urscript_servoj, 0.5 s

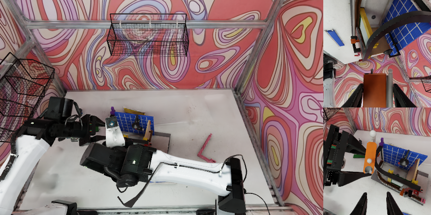R joints 81 101 105 -55 44 49, 193 101 309, 77 33 -55, 31 -94 -13, 26. L joints -10 70 72 -60 37 -111, 262 156 267, 33 -67 -66, 94 15 32, 43. Camera -120 -59 872, 64 -1 -77, -1 -100 0
servoj([1.4068, 1.7629, 1.8347, -0.9573, 0.7739, 0.8486]) # right
rq_move(179) # right
servoj([-0.1662, 1.2131, 1.2525, -1.0404, 0.6497, -1.9442]) # left
rq_move(128) # left

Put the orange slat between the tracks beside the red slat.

servoj([1.3942, 1.8248, 1.8905, -0.8458, 0.8564, 0.9139]) # right
servoj([-0.1631, 1.2244, 1.2527, -1.0470, 0.6417, -1.9727]) # left
rq_move(255) # left
